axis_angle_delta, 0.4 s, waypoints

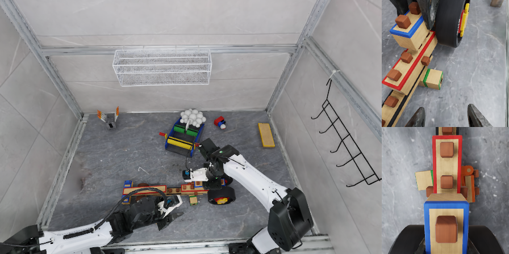R 241 -125 117, -1 20 -98, 100 -2 -2, 31. L 152 -6 101, 32 -80 -51, -93 -37 -1, 45. Camera -67 -30 912, 61 -4 -79, -5 -100 2

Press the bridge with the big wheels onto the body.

right position: 0.1 1.4 1.0; rotation: 0.97 -0.26 0.02 2.3; gripper: 0.0
left position: 0.0 0.0 0.0; rotation: 0.82 0.23 0.51 0.2; gripper: 4.6
